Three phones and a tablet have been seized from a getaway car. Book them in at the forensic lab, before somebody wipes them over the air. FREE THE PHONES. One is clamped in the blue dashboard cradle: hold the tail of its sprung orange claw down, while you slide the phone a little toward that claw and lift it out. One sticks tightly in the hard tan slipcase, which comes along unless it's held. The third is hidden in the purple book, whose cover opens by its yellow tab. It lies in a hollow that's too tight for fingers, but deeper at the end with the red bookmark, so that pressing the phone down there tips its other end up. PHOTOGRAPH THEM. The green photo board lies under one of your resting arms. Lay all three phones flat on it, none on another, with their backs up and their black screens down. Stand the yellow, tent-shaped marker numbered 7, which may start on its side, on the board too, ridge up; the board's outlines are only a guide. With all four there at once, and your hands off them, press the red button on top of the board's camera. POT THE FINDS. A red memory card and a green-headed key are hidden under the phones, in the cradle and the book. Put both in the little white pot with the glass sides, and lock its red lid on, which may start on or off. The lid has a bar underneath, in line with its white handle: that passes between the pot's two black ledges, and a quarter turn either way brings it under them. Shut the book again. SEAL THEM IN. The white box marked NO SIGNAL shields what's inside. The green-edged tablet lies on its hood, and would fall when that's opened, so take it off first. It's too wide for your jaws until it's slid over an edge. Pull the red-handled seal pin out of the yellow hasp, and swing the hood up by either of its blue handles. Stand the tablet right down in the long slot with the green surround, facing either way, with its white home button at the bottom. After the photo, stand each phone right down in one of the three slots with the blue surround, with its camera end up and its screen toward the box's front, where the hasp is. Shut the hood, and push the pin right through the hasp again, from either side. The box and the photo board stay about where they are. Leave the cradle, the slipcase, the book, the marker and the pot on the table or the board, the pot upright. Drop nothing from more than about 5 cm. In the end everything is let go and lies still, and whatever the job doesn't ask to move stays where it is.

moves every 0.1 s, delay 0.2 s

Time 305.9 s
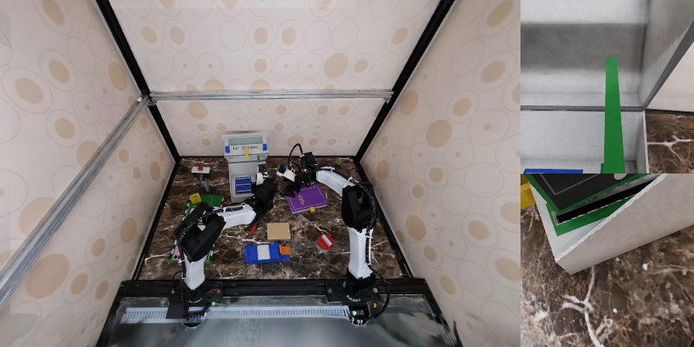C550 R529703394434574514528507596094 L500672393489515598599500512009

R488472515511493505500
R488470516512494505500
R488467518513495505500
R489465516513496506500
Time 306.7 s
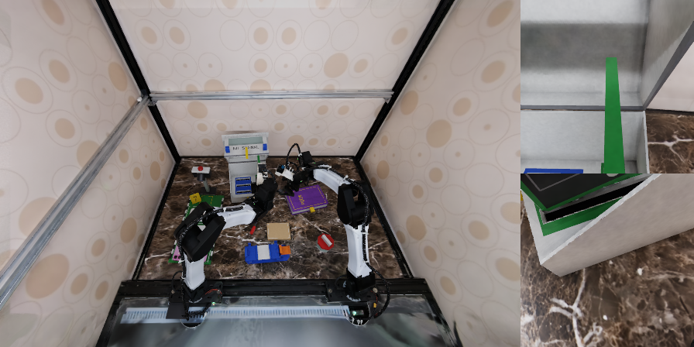C550 R528706397434575512525506597094 L500672393488515598599500512009

R490465513513496506500
R490466512512497505500
R492471509510498504500
R495478505507498503500
R497483502504499502500
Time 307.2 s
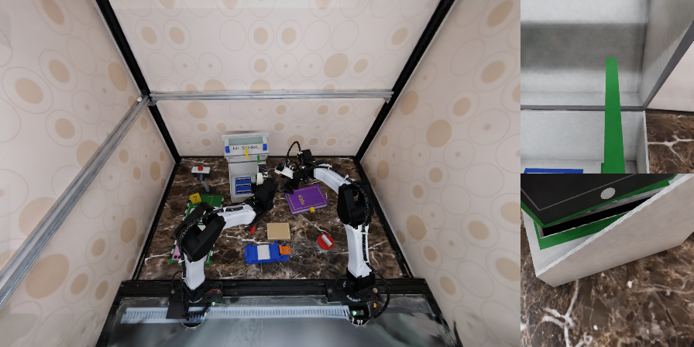C550 R526702399432572515523501597094 L500672393488515598599500512009

R498487501
R499493499
R500498499
R501502499
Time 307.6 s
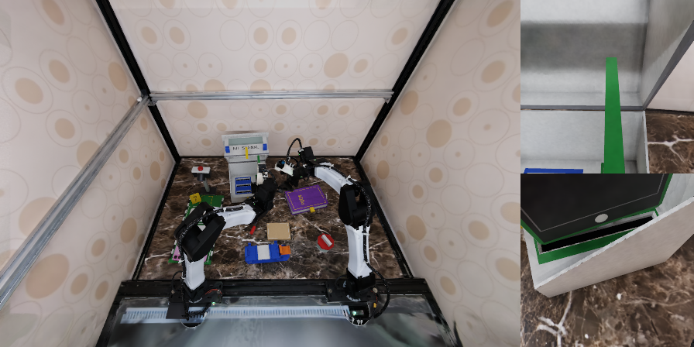C550 R525697401430569518522497598094 L500672393488515598599500512009

R501504499
R501504499
R501504499
R501504499
R501503498
R500504498
R501503499
R501503499
R501503499 L500499500
R500503499 L501498500501501500492
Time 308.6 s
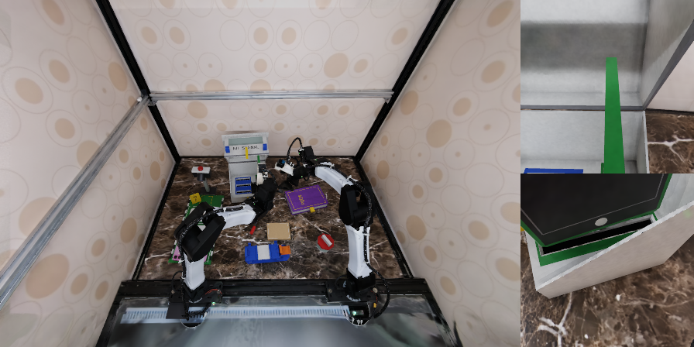C550 R525696401430569518522496598094 L500672393488515598599500512009

R500503500 L501499500
R500503500 L501500499502502500492
R500502500 L501502499
R501502500 L500505498
R501502500 L499508498
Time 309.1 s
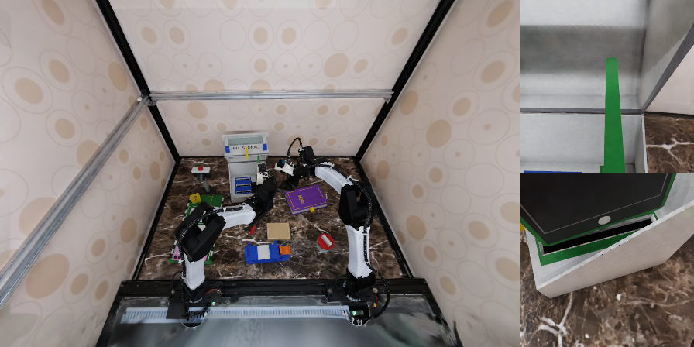C550 R525696400430569518522496598094 L500671394489514598599499511009

R500502500 L499510497498501502492
R500502500 L499511497498501503492
R500502500 L498511497498501503492
R501502500 L498513497498501502492
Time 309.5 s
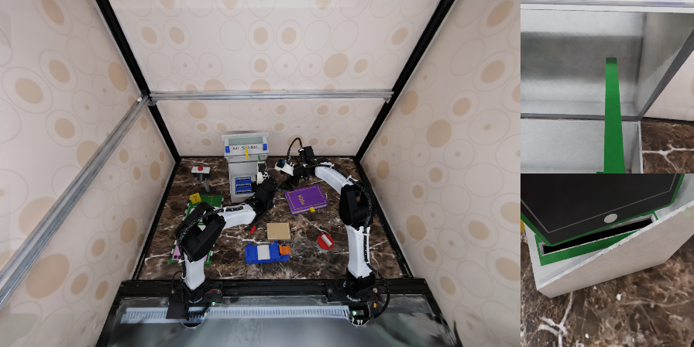C550 R525697400430569518522497598094 L501670394489512599599498511009

R500502500 L498514497
R500502500 L498515497
L498515498
L498515497
L498516496
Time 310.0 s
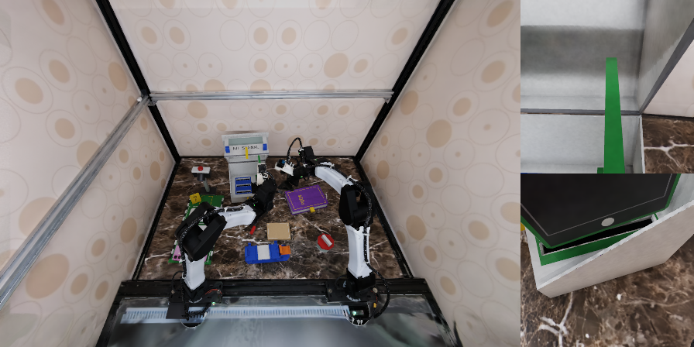C550 R525697400430569518522497598094 L501672393490513599599499511009

L498514494
L498512493498500502492
L498509493
L498508493
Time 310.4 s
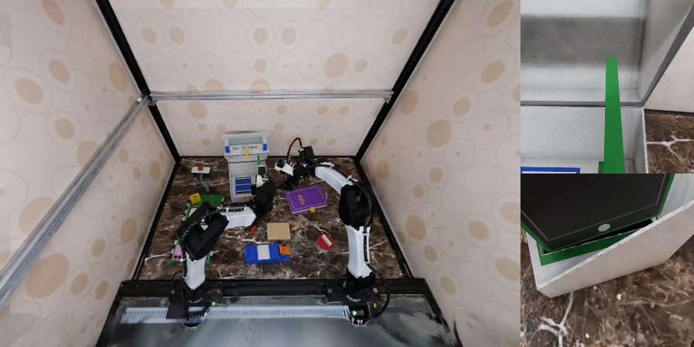C550 R525697400430569518522497598094 L500675393490513599599499510009

L497508494
L497507495
L497507495
L497507495
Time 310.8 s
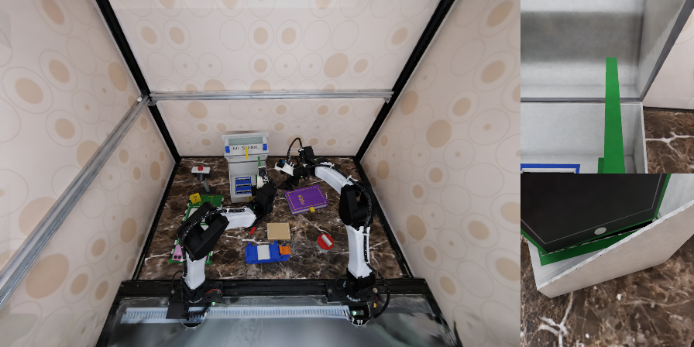C550 R525697400430569518522497598094 L501676392490513599599500510009

L496510495497500502492
L497511496496500502492
L497514499493501503492
L496516500490501504492
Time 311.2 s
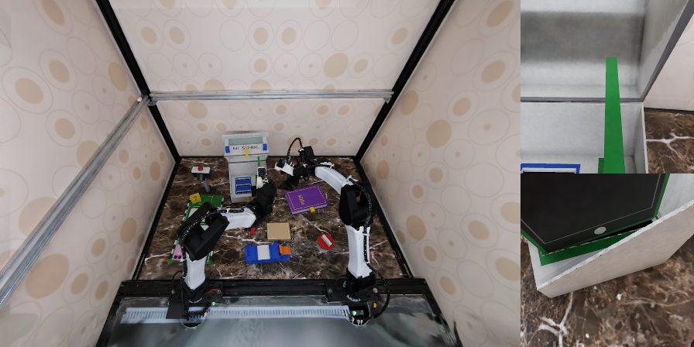C550 R525697400430569518522497598094 L500676392490513599599499510009

L496518503488501504492
L496518505486501505492
L497516506486502505492
L496515506486502504492
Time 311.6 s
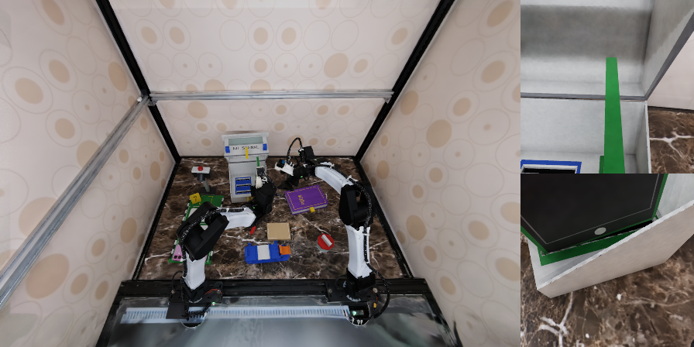C550 R525697400430569518522497598094 L500677393489515598599497512009

L496513506487501504492
L496510506489501503492
L497506505491500503492
L497504504494500503492
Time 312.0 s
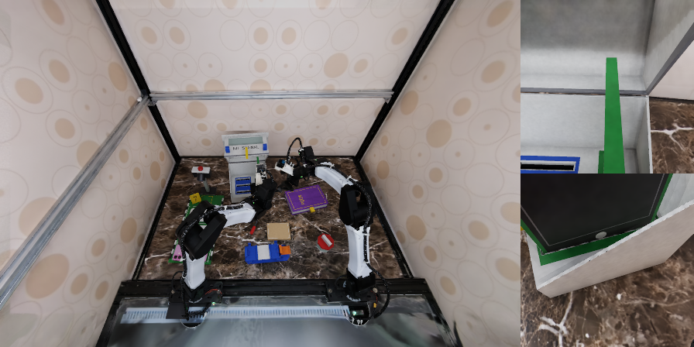C550 R525697400430569518522497598094 L500678395490522597599498511009

L497504502495500503492
L497504501496500503492
L497504501496500503492
L497504501496500503492
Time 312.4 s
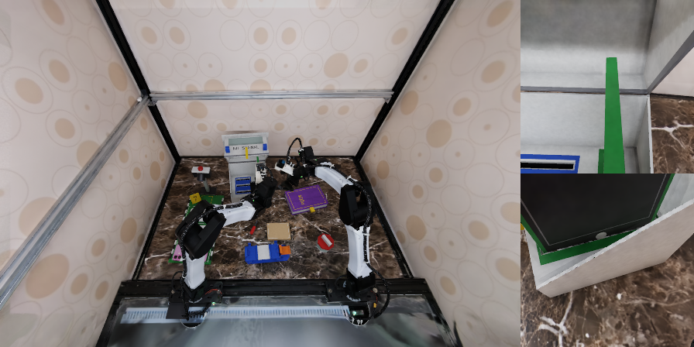C550 R525697400430569518522497598094 L499678396490524596599498511009

L497504501496500503492
L497504501496500503492
L498504500496500503492
L498504500497500503492
L498504499498500503492
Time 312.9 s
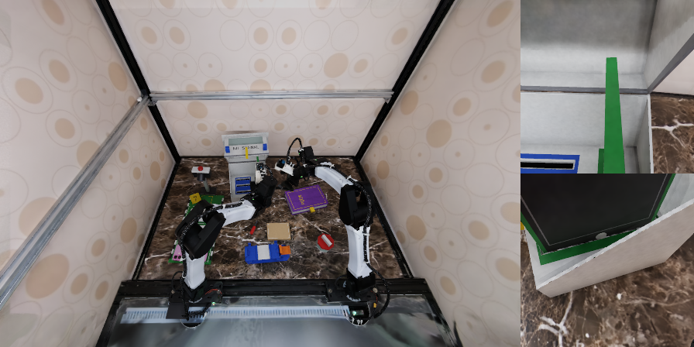C550 R525697400430569518522497598094 L499678396490526596599498511009

L498504498498500503492
L498504498498500503492
L498504498498500503492
L498504498
L498504498499500502508
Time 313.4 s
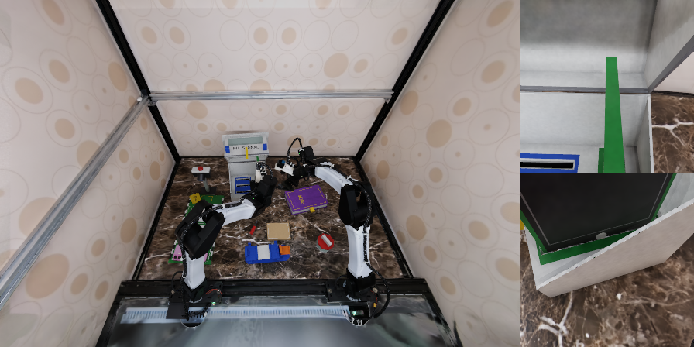C550 R525697400430569518522497598094 L499678397490527596599498511009

L498503498
L497503498
L497501499
L497500499
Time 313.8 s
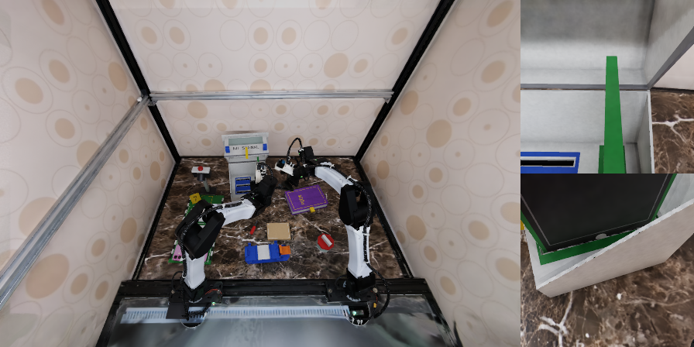C550 R525697400430569518522497598094 L499679396490528596599499510009

L497500499
L497500500
L497502500
L498503501
L499504502
L499506503499499500500
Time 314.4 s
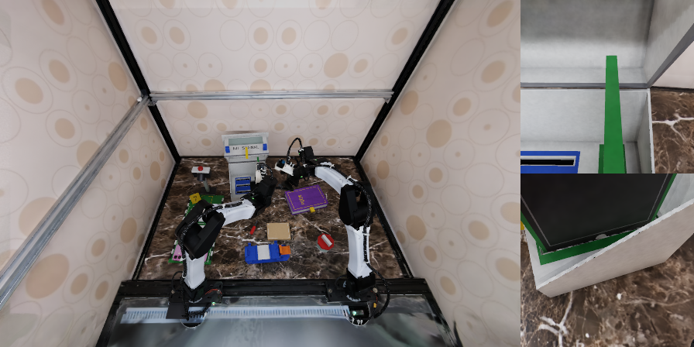C550 R525697400430569518522497598094 L499679396491528596600499510009

L499508504
L500509504500499499500
L500512504501499499500
L500514504
L501518503502499500500
L501519503
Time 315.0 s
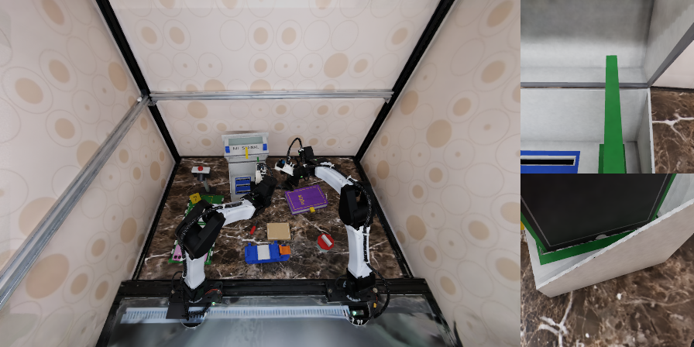C550 R525697400430569518522497598094 L499679396491528596600499510009

L501517503
L500515503
L500514502501499500500
L499513503
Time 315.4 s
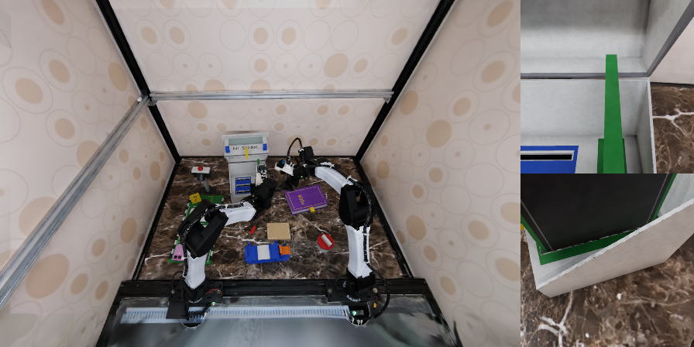C550 R525697400430569518522497598094 L500683396491527596600500509009

L499513503
L500512503
L500512503
L500511503
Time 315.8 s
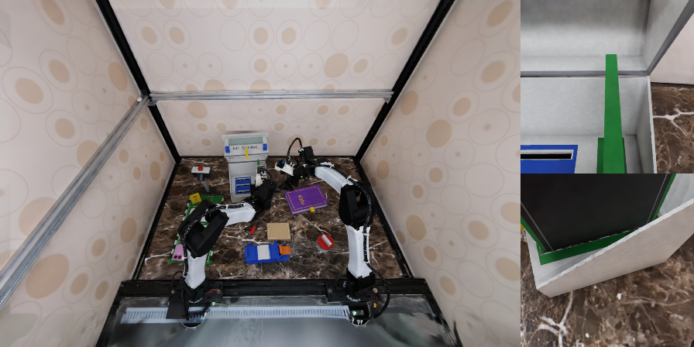C550 R525697400430569518522497598094 L500683396492526596600500509009

L500511504
L500508504
L500503503
L500503503
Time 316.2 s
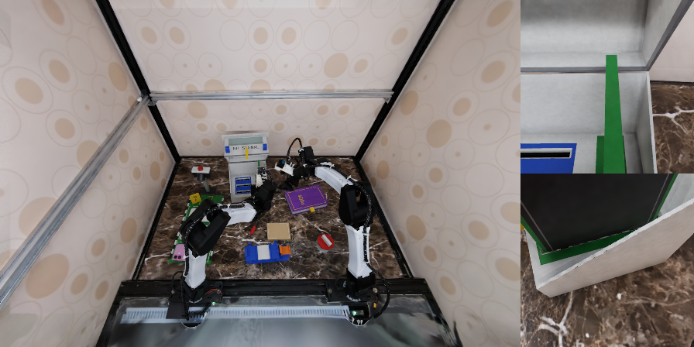C550 R525697400430569518522497598094 L500685396491526596600500509009

L501503503
L501503503
L501503503
L501503502
L501503502
L501503502
L501503502
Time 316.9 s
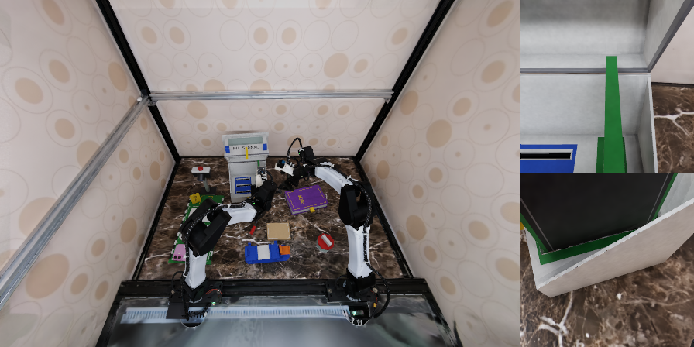C550 R525697400430569518522497598094 L500685396491525596600500510009

L501503501
L501502501
L501502500
L500502500
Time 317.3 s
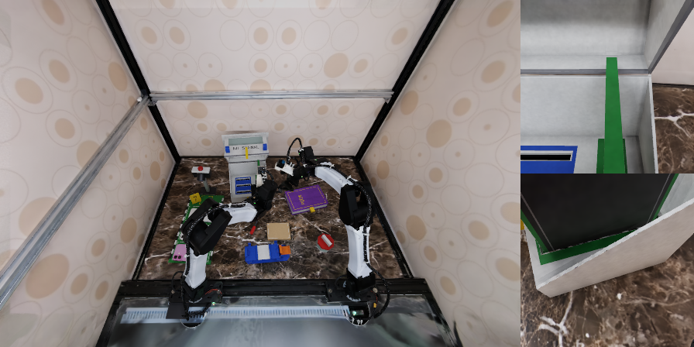C550 R525697400430569518522497598094 L500685397490525596599500510009

L500502500
L500502500
L501502500
L500502500
L500502500
L501502500
L500502500500500500527
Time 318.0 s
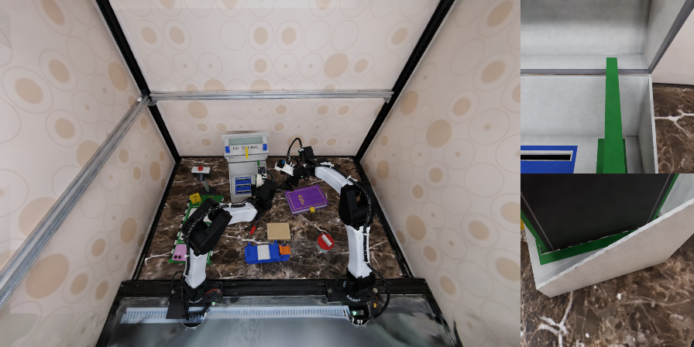C550 R525697400430569518522497598094 L500685397490525596599500510009

L500502500500500500527
L502497500501501499516
L504486500504501497500
L504483501505501496500
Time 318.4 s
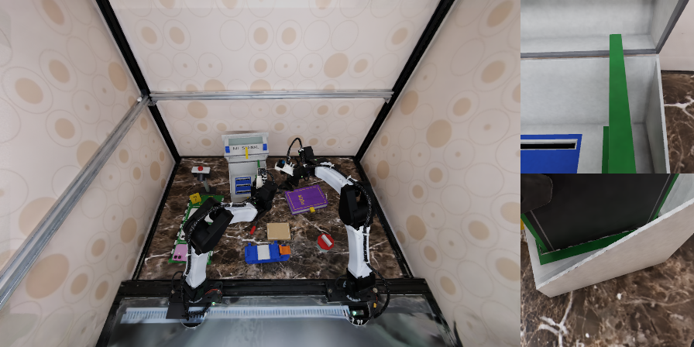C550 R525697400430569518522497598094 L499689396488530595599505511035

L504483501505501496500
L503484501505501496500
L502486500504501497500
L502488496503500498500
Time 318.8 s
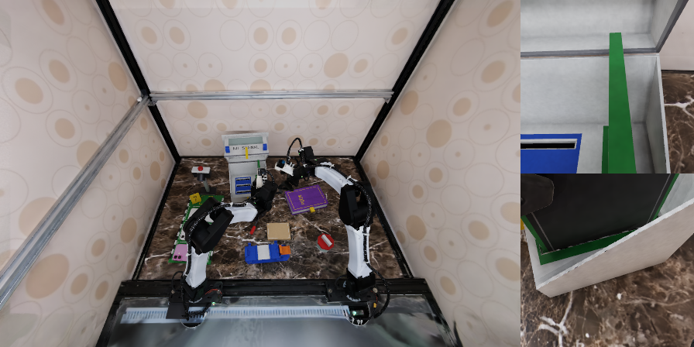C550 R525697400430569518522497598094 L499689397488529595599504511036

L501491493
L500494486
L499498481499498501500
L499499473498497502500
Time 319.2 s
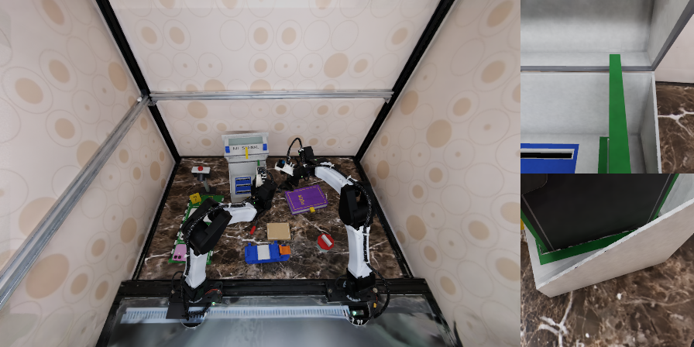C550 R525697400430569518522497598094 L499685396490526596599500511036

L497500468497496502500
L488507463494493502500
L481513461492490502500
L472518461490486500500
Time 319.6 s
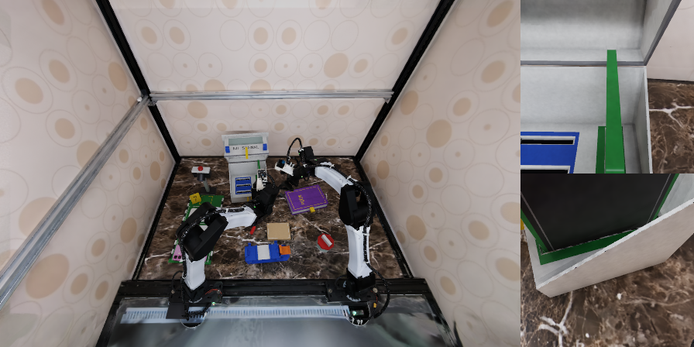C550 R525697400430569518522497598094 L501683389490526596599499510036

L465523461488483499500
L469521471490485500500
L466521470489484499500
L463522467489483498500
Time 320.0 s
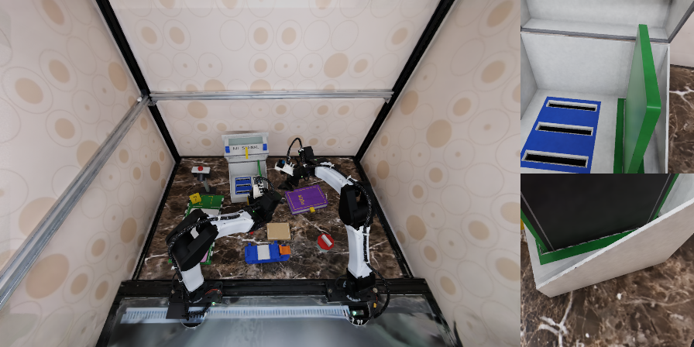C550 R525697400430569518522497598094 L496684379483533593598495520036

L459521462488481496500
L457518460487480496500
L455519459487479496540
L456518459486479496540
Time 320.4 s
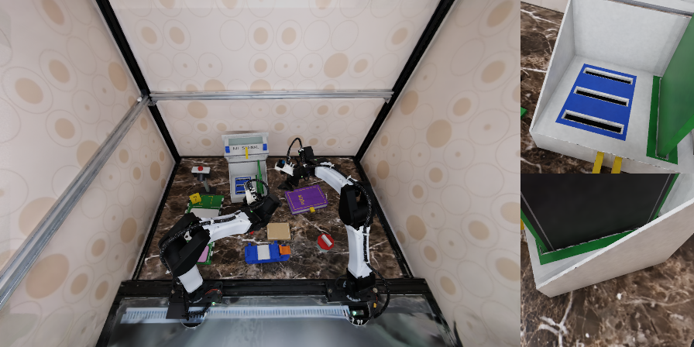C550 R525697400430569518522497598094 L487688371474544586593489534036

L458515460487479495533
L460513461487480493513
L461512463487480493507
L462512462486480493500
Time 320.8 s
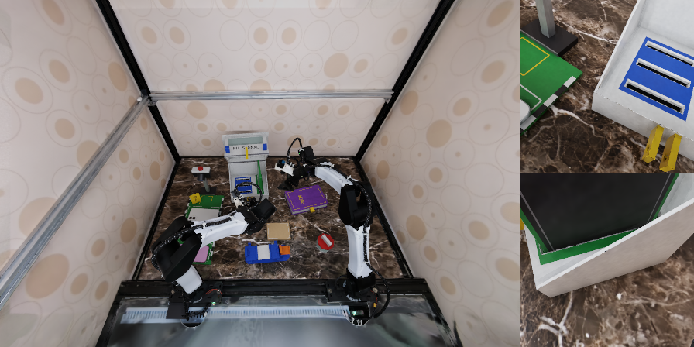C550 R525697400430569518522497598094 L477692361463555575584485553084

L460515462485480494500
L459517460484480494500
L457518458484480495500
L455520456482481496500
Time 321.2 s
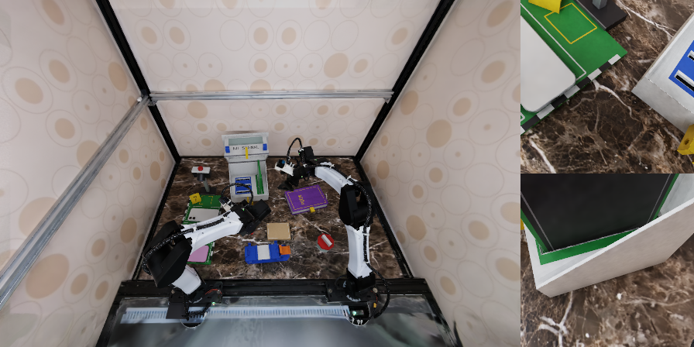C550 R525697400430569518522497598094 L469693353460567563570478568087

L456520455481481497500
L457520454481482497500
L458519454481482497500
L457519453480483497500
